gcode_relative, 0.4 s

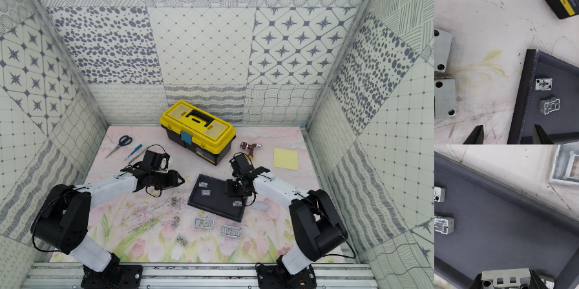R 298 -123 67, 24 30 -92, 13 -95 -28, 35. L 341 108 75, 34 -50 -79, -5 -85 52, 44. Camera -109 -63 886, 63 0 -77, 0 -100 0

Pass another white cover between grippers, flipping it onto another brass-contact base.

T1 G91 G1 X-3.0 Y18.4 Z10.9 A7.4 B-11.0 C9.8 S28.3
T2 G91 G1 X-9.4 Y-19.9 Z17.3 A-15.4 B1.2 C0.4 S43.7
